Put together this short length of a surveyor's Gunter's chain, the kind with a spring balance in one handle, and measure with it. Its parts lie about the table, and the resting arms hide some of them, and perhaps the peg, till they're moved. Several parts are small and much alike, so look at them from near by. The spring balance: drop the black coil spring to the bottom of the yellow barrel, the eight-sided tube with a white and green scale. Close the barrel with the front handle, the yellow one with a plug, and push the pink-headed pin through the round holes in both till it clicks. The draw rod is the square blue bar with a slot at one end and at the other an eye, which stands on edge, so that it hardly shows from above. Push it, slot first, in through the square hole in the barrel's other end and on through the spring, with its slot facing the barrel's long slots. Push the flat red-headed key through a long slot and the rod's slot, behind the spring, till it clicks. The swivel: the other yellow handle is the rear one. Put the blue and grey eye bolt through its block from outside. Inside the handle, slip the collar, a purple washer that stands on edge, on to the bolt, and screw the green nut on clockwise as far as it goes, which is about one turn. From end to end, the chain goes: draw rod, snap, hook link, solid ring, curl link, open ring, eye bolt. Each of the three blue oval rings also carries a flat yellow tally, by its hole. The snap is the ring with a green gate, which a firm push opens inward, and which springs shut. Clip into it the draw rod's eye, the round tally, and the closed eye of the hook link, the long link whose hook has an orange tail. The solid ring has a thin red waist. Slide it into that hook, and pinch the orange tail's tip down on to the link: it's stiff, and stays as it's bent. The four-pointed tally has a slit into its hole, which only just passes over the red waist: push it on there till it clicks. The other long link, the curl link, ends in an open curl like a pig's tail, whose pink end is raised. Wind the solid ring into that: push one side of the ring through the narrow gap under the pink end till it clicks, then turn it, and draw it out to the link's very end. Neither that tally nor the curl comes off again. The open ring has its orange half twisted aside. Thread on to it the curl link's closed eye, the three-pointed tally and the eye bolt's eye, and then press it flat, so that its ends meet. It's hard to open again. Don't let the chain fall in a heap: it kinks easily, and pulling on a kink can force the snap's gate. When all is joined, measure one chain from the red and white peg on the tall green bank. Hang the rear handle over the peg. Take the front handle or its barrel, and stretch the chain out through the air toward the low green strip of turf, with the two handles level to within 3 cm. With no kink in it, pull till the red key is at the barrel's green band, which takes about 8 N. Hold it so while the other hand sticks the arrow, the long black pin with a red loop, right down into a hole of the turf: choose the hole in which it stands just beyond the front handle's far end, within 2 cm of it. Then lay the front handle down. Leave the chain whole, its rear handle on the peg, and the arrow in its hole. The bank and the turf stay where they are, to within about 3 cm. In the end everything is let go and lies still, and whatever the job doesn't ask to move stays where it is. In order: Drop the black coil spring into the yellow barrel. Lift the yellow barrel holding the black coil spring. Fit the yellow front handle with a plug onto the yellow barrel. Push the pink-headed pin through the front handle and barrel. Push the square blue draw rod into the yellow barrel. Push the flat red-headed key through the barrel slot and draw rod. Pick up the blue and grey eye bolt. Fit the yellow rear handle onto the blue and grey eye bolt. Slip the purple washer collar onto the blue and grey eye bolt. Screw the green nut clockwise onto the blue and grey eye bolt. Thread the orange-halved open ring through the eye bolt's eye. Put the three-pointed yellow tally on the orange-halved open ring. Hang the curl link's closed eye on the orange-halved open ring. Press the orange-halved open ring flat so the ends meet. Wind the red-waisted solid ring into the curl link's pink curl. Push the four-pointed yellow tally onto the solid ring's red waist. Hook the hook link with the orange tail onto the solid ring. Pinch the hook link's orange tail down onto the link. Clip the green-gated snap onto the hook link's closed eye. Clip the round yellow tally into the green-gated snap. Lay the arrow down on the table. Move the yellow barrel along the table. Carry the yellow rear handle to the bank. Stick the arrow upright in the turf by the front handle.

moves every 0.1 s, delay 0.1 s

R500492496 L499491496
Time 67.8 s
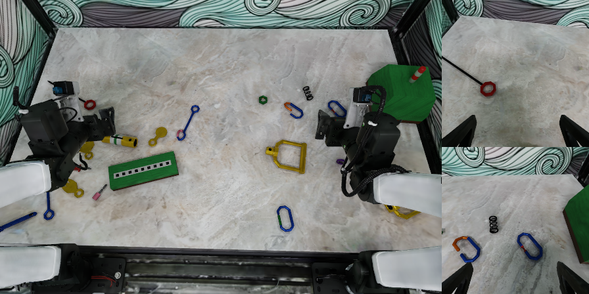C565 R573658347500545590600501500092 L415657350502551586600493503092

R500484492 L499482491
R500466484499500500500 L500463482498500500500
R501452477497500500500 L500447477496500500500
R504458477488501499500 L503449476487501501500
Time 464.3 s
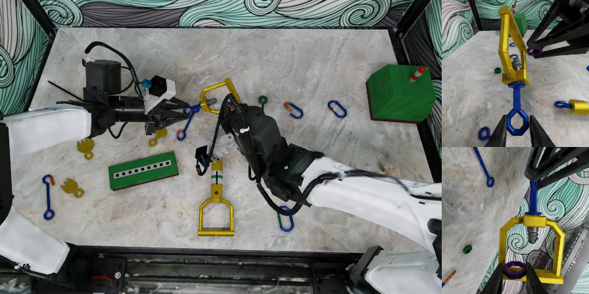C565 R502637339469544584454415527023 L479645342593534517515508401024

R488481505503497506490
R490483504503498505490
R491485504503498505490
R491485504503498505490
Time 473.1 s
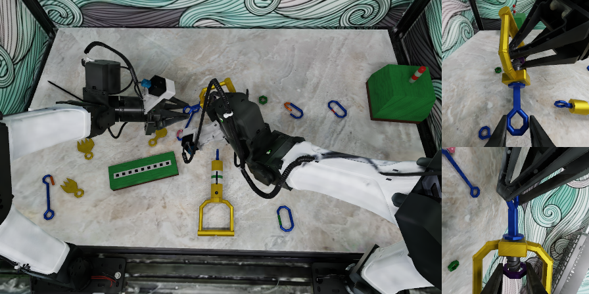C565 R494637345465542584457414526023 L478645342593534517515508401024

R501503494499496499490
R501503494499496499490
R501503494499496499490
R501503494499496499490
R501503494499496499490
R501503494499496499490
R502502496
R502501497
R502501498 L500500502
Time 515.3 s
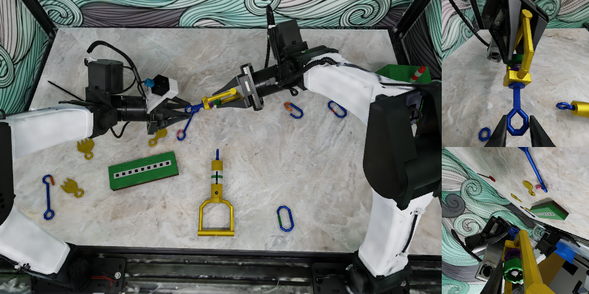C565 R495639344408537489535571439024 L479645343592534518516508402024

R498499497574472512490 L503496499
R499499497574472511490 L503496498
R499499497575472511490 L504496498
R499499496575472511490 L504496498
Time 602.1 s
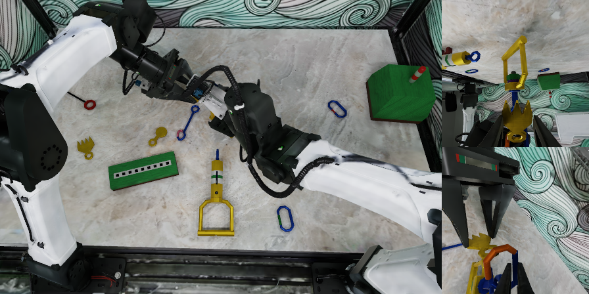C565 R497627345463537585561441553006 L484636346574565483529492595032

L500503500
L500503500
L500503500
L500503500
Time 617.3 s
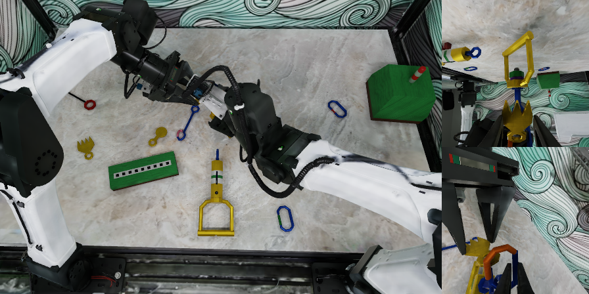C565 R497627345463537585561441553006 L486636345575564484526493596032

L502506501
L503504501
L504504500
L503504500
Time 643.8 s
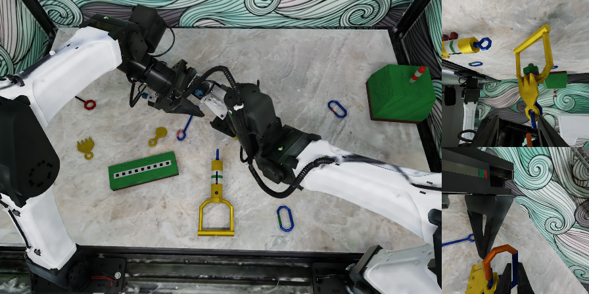C565 R499628345466539586562440551006 L487634339575563481527497596042

R494496497500495503496 L464489520506499503500
R497495496501495503496 L474503515509505506500
R499495495501495503496 L482513512513510509500
R502494493501495503496 L486518514518514512500
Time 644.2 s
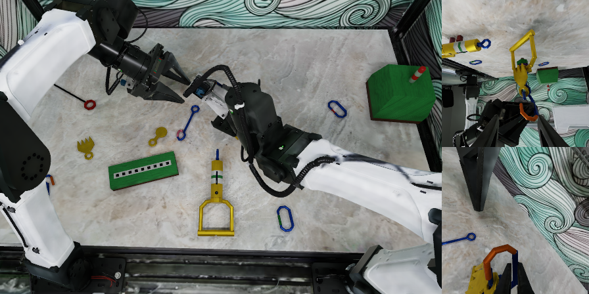C565 R500628346468539586562440551006 L479627342576563484528490595042

R504492492501494503496 L486524517520516514500
R506488490501494504496 L485529518520517516500
R507485490502493504496 L485533520520518517500
R508487489502493504496 L485534521520518517500
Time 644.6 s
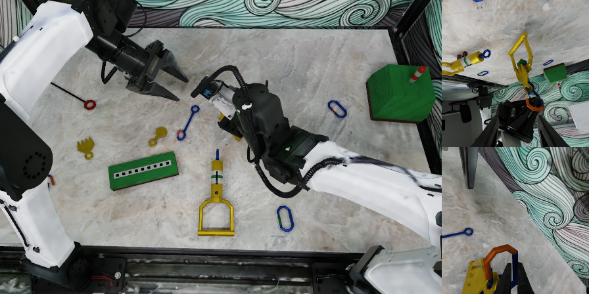C565 R505628345469539586563440550006 L477627343569571485544475587042

R508490489501493503496 L484534522520518518500
R507491489501493503496 L484535523520519518500
R506491488501492502496 L485535524520519518500
R505491488501492502496 L485536524519520518500
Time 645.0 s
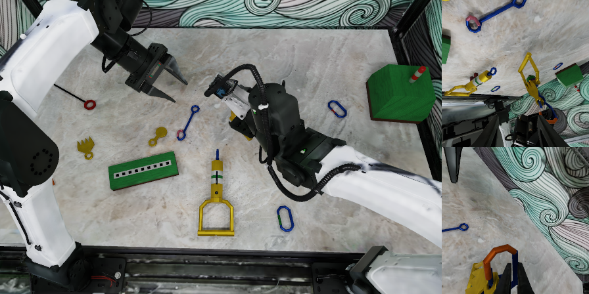C565 R511627344469539587563440550006 L475631345558580487563466570042

R504492489501492502496 L486536525519520518500
R503493489501492503496 L486536526519520518500
R501494489501492503496 L487536526519521518500
R498494490501492502496 L488536527519521518500
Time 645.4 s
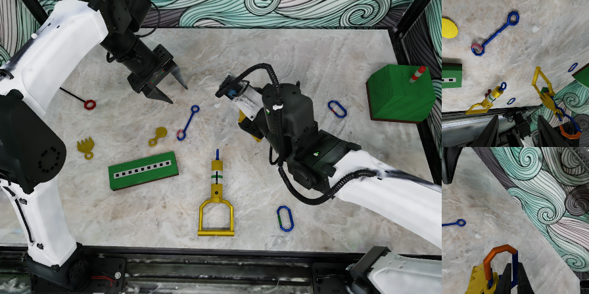C565 R514626343469539587563441550006 L473636345549586488576464553042

R495493491501492502496 L489536529519521517500
R493493492501493503496 L490537530519521517500
R492494492501493503496 L490537530519522517500
R492494492502493503496 L491537530519522518500
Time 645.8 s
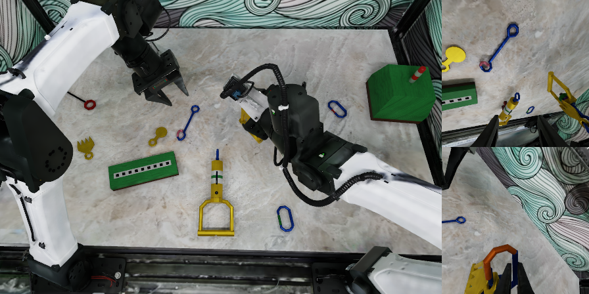C565 R515626342468540586563440550006 L473640347539592490589466531042

R492493493502493503496 L492538530518522518500
R492493493502493503496 L492540529517522519500
R491492493502493503496 L492542528516522519500
R491492493502493503496 L492542527515522519500
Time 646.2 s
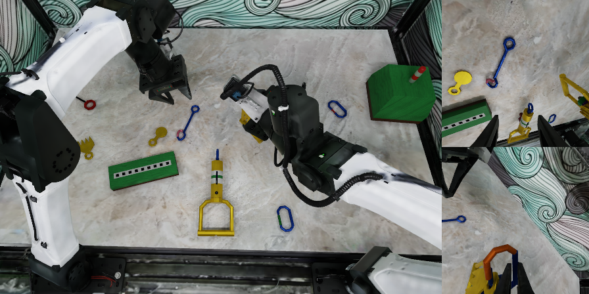C565 R515626342469540586562440551006 L474646349527596496596473503042

R492492493502493503496 L493542526514522520500
R492492493502493503496 L494541527514522520500
R491492493502493504496 L495540526514521519500
R491492493502493504496 L493535525512516516500
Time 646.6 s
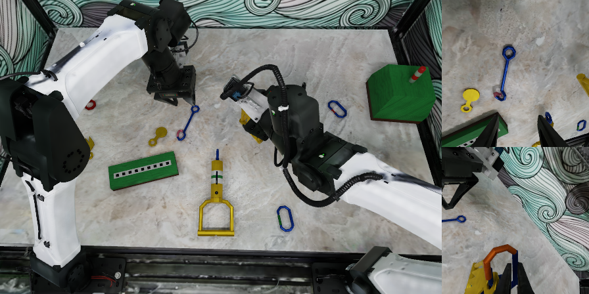C565 R515626342468540586562440551006 L476652350516599500597484480042

R492492493502493504496 L492532524510512514500
R492492493502493503496 L493530524509508512500
R492492493502493503496 L494531523508506511500
R491491493502493504496 L495532521507505511500
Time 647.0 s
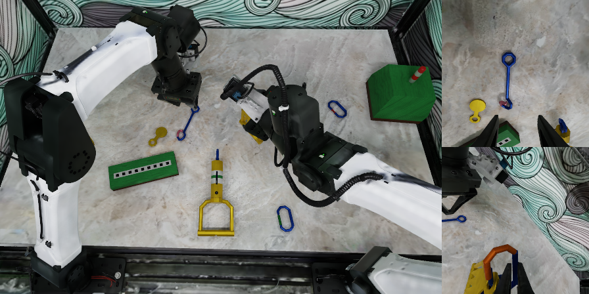C565 R515627342468540586562440551006 L476654351513599502595489471042

R492491493502494504496 L496532521507505511500
R492491493502494504496 L496531521507505511500
R492491493502494504496 L495529520506504510500
R492492493502494504496 L493526520506502509500
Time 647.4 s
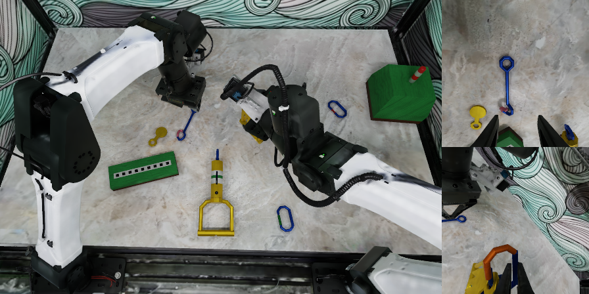C565 R515626342468540586562440551006 L478657351510599503594492466042

R491492493502493503496 L492524520506501508500
R492492495502494503496 L491522520506500507500
R492493496502495503496 L491522519505500507500
R492493496502495503496 L491521518505499507500
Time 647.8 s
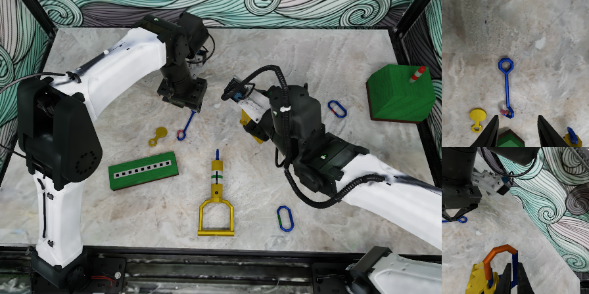C565 R515626342467540586562441551006 L478658352509600504593493464042

R493493496502495503496 L491520519505499507500
R493493496502495503496 L491520519505499507500
R493494496502495503496 L492520519505499507500
R493493496502495503496 L492520519505499507500
R493493496502495503496 L492520519505499507500
R493493496502495503496 L491520519505499507500
R494493496502496502496 L491520519505499507500
R494493496502496502496 L492518517505499507500
R494494497502496502496 L492513516505499506500
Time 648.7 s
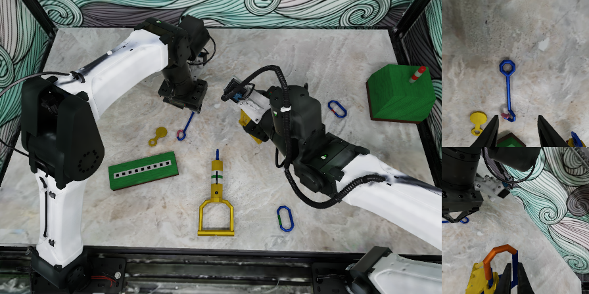C565 R515626341466539585562441552006 L477660352508600504593494464042

R494495497502496502496 L493512516505499505500
R494495497502497502496 L493512515505499505500
R495495498502497502496 L493512515505499505500
R495495498502497502496 L493512514504499505500
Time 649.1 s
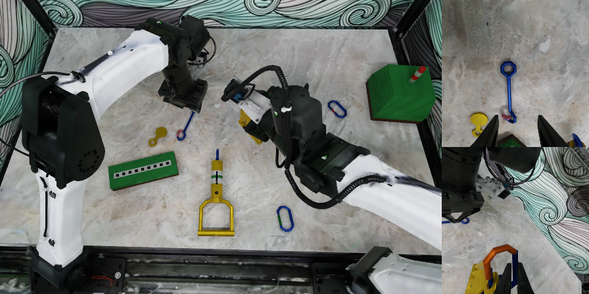C565 R515626341466539585562441552006 L477660353508600505593495464042

R495494498502497502496 L493512514504499505500
R495494498502497502496 L492512513504499505500
R495494498502497502496 L492512513504499505500
R495494498502497502496 L492512513504499505500
R495494498502497502496 L492512513504499505500
R495494498502497502496 L492512513504499505500
R495495498502497502496 L493512511503499505500
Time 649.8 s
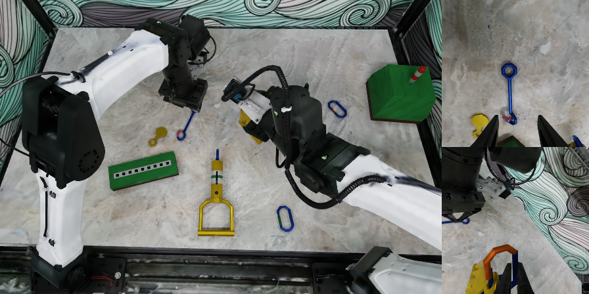C565 R514625341465539585561441552006 L477660354507600507593496464042

R496495499502498502496 L495510508502500504500
R497497499 L497505504
R498499500 L498501503
R499499500 L498500502
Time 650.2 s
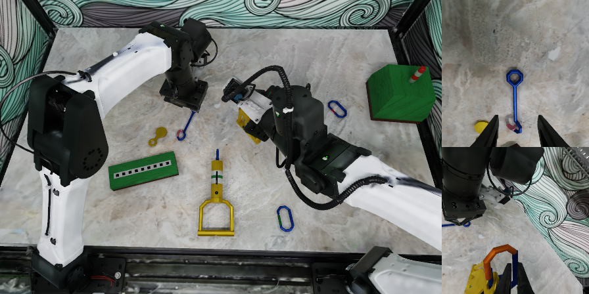C565 R514624341463537585562441552006 L476663355504600508593499464042

L498500502
L498500501
L499500501
L499500501
L499499502
L498499502
L498499502
L498499501
L499499501
hold
L499499501
L499499501
L498499501
L499499501
L499499501
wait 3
L500507501500499500477
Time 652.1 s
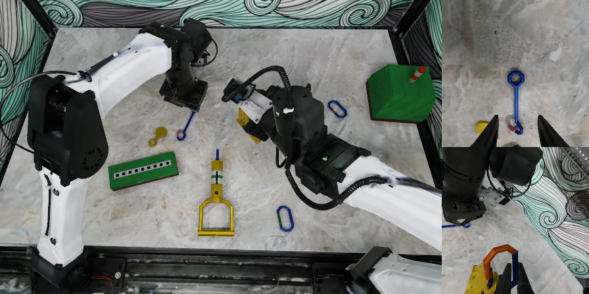C565 R514624341463537585562441552006 L476663356503600508593500464037

L500516501501498500477
L500522500501498500487
L500523500
L501517504
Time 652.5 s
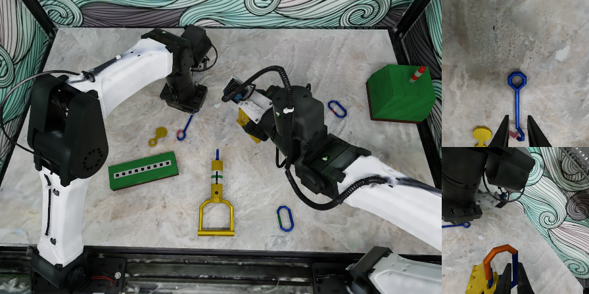C565 R514624341463537585562441552006 L475668355502600507593501464019

L502510506502498498500
L502510504
L502511502
L501513501
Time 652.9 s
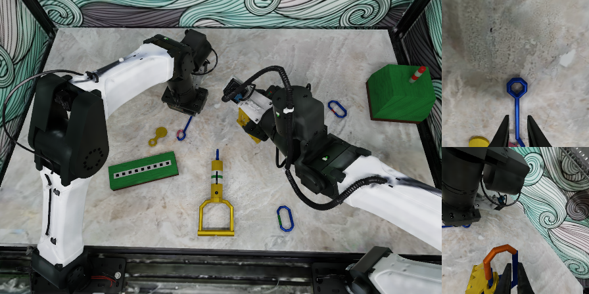C565 R514624341463537585562441552006 L476670356503599510593500464019

L501514501
L501514500
L501512501
L500509500
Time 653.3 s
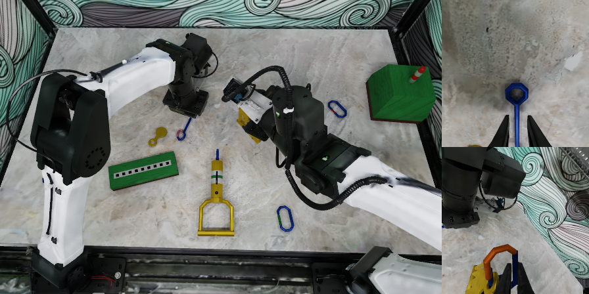C565 R514624341463537585562441552006 L476673356503600509593500464019

L501506500
L500504500
L500503500
L500503500
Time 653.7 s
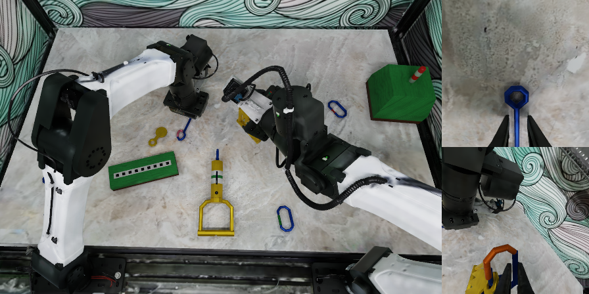C565 R514624341463537585562441552006 L476674356503599510594500465019

L500503500
L500503500
L500503500
L500503500
L500503500
L500503500
L500503500
L500503500
L500503499499499501500
L500503499
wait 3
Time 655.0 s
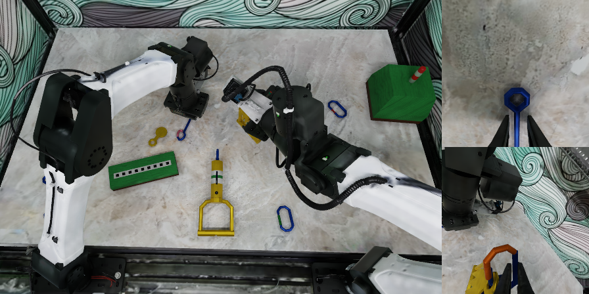C565 R514624341463537585562441552006 L476675356503600509594500465019

hold
L500499500499500501480
L500499501499500501480
L500499500500500500494
L500499500500500500495
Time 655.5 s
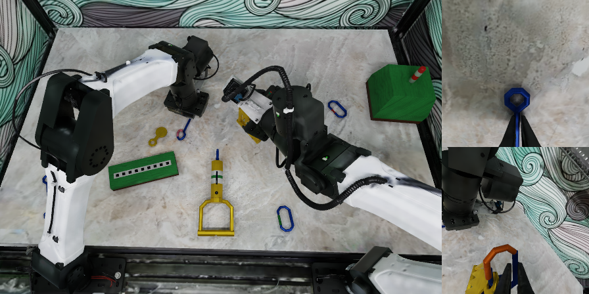C565 R514624341463537585562441552006 L476675356502600509594501466006

L500499499500500500495
L499499499500500500495
L499489499
L499480499
L505460495500503495495
L511443492501507490495
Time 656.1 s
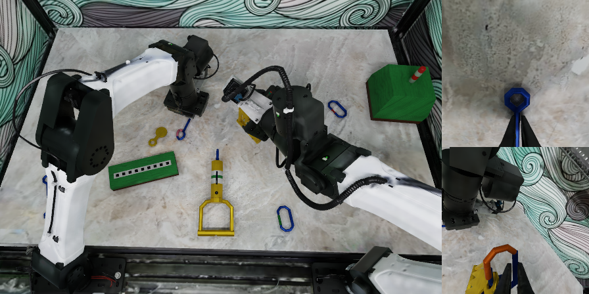C565 R514624341463537585562441552006 L476673356501600507594501466006

L516435486502511484495
L521428482504515479495
L525429480506518475495
L526437476505520474495
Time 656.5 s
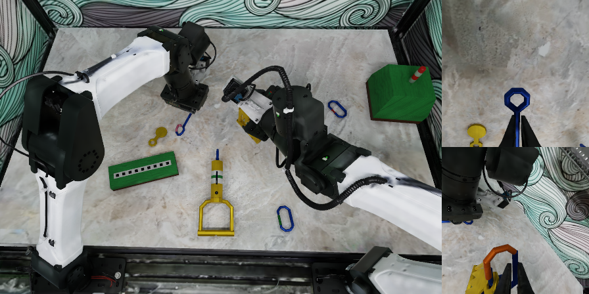C565 R514624341463537585562441552006 L480657351518598507588487455006

L526449474505521474495
L527454475506521474495
L527457475508522474495
L527455477510522472495
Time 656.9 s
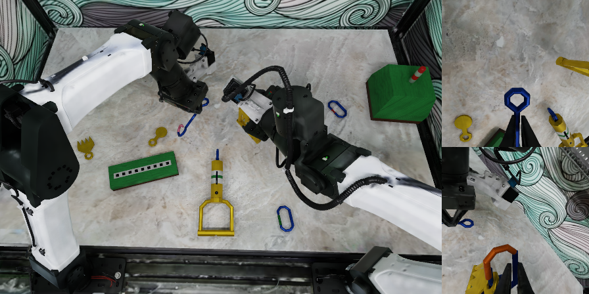C565 R514624341463537585562441552006 L485649343537593502576472441006

L528458478512522472495
L528460478513522471495
L528464477514522471495
L529466475514523471495
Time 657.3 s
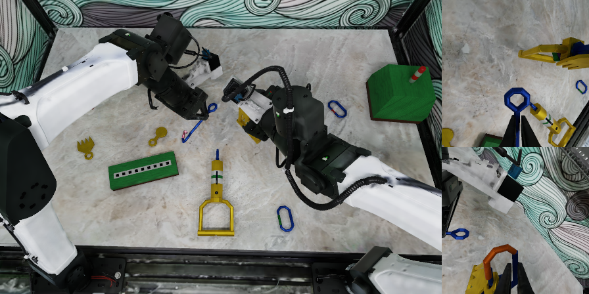C565 R514624341463537585562441552006 L490645335555584498558461428006

L528468475516523470495
L527469476517523470495
L527468477518522470495
L528466480518522470495
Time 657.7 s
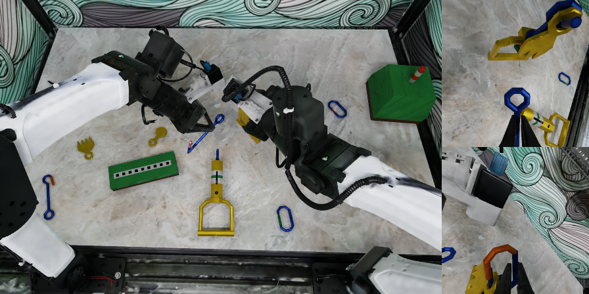C565 R514624341463537585562441552006 L494645328569572493537457418006

L525465486516518474495
L530459496514514479495
L534453506512510484495
L530456506510508487495
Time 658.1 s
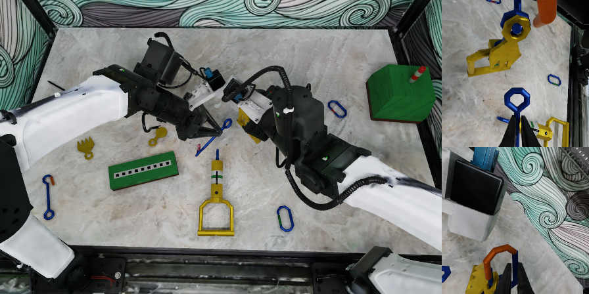C565 R514624341463537585562441552006 L501640328577563493524460411006

L522464504507506489495
L511480497503505492495
L507486495501504493495
L507486495501504493495
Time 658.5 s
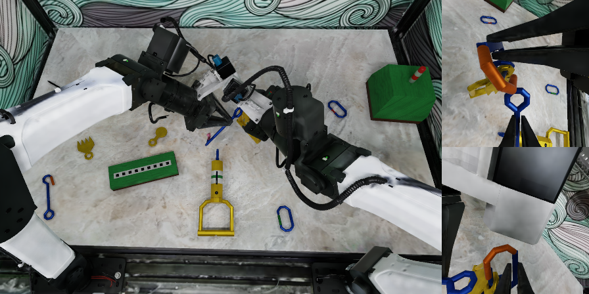C565 R514624341463537585562441552006 L503637330578562494522463410006

L507485495502504493495
L507485495502504493495
L507485495502504493495
L507485495502504493495
L507485495502504493495
L507486496502504493495
L505488496502503495495
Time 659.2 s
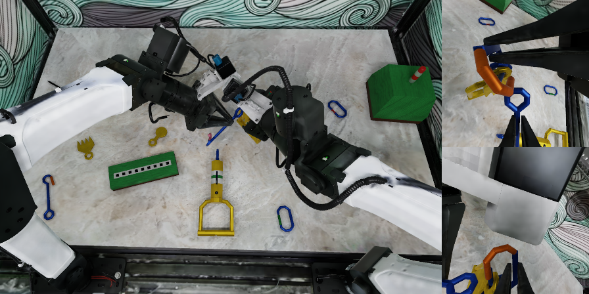C565 R514624341463537585562441552006 L504635329580559492520462410006

L503491497502502496495
L502492498502502498495
L501493498
L501493498
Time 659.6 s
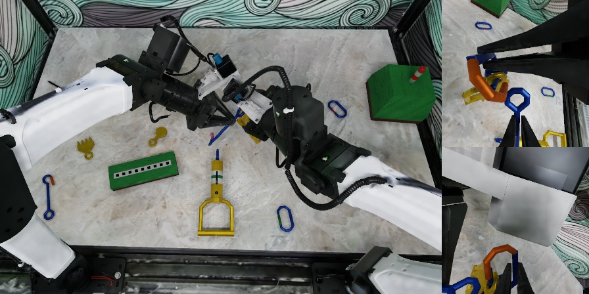C565 R514624341463537585562441552006 L505635329581558491518461410006

L501494498
L501494498
L501494498
L501494498
L501494498
L500494499
L500494499
L500494500
L500494500
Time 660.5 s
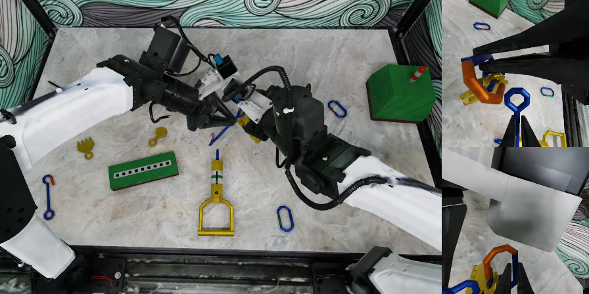C565 R514624341463537585562441552006 L505634328581558491517462409006

L500494500
L500494500
L499494503
L499495506
L500496507501501500495
L500500508500502501495
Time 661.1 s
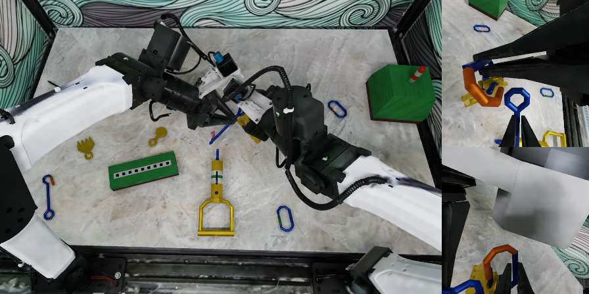C565 R514624341463537585562441552006 L506631329582557491515464408006

L500504508499502502495
L500510508498502503495
L499513507497502503495
L500511507497501503495
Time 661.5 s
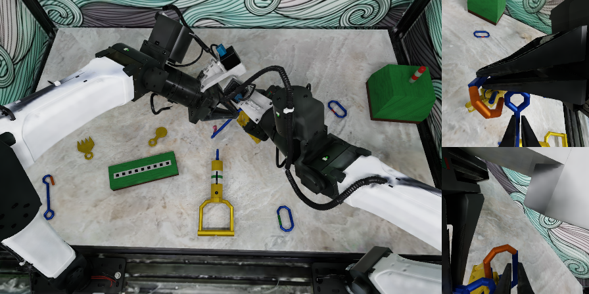C565 R514624341463537585562441552006 L507630330581557489512464407006

L500510508498500502495
L501509510
L500509510
L500509510
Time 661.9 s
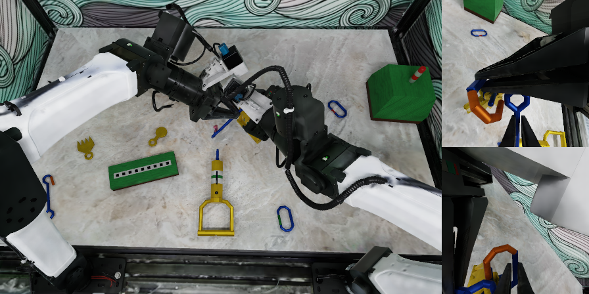C565 R514624341463537585562441552006 L507630331581557487511463408006

L499509509
L499509509
L499509509
L499509509
L499509509
L499509509
